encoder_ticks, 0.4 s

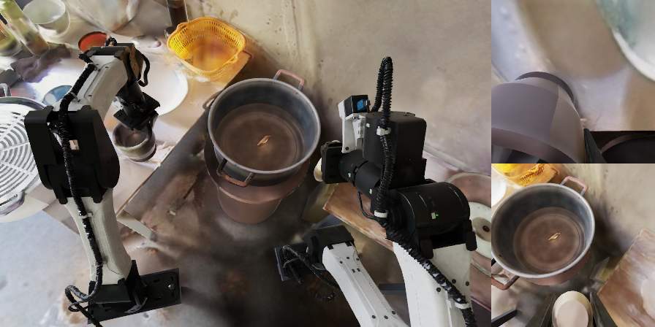R joints -2 36 60 -69 2 3, 178 -241 260, 70 -6 -71, -9 -100 0, 33. L joints -8 129 110 -73 0 -51, 423 167 63, -4 1 -100, 68 -73 -3, 21. Camera -28 4 727, 40 -13 -91, -20 -98 5
2030,2461,2728,1264,2076,2078,33,1952,3518,3301,1215,2047,1464,21

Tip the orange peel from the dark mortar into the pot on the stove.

2030,2461,2728,1264,2076,2078,0,1951,3519,3279,1256,2046,1463,0
